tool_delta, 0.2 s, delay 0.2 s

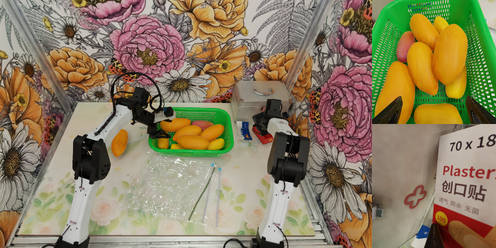R 368 821 713, 5 76 65, 36 59 -72, 0. L -72 753 624, 76 65 7, -2 12 -99, 84. Camera 878, 1 76 65, 100 -1 0

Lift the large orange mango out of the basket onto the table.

R493513507495498501500 L510518527488510515501
